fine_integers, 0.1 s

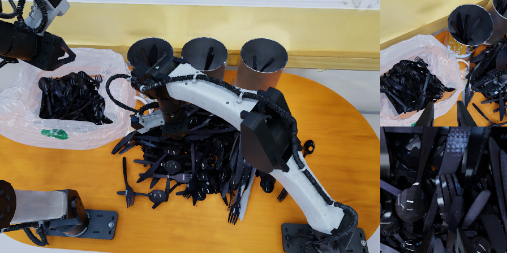R 255 72 35, -4 -6 -100, 99 14 -5, 24. L 303 307 286, 54 -26 -80, -42 -91 2, 26. Camera -97 -1 711, 48 5 -87, 7 -100 -2
25459,7158,3549,20474,23703,-1206,2441,30298,30700,28589,27813,-6032,9219,2588

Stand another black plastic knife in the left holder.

26078,8101,4962,20551,23794,16,2540,30315,30704,28599,27814,-6030,9210,2612
